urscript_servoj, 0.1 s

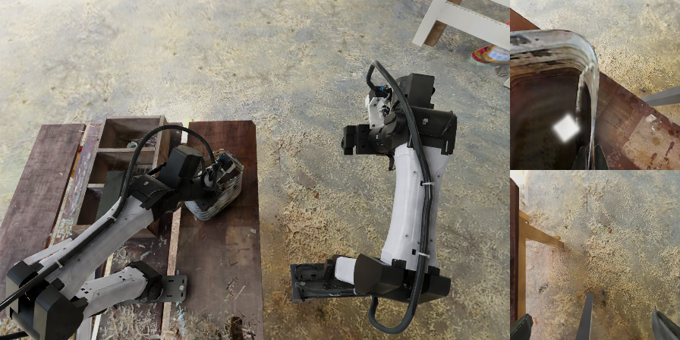R joints -14 78 99 -83 -6 -11, 279 -308 301, 48 0 -88, -2 -100 -1, 92. L joints -34 67 51 -38 14 16, 238 54 156, 35 -52 -78, -81 -58 2, 4. Camera -90 -29 866, 47 -2 -88, -4 -100 0
servoj([-0.2415, 1.3610, 1.7223, -1.4570, -0.1102, -0.1903]) # right
rq_move(0) # right
servoj([-0.5935, 1.1703, 0.8928, -0.6553, 0.2398, 0.2768]) # left
rq_move(243) # left

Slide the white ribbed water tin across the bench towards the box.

servoj([-0.5914, 1.1623, 0.8573, -0.6376, 0.2464, 0.3070]) # left
rq_move(156) # left
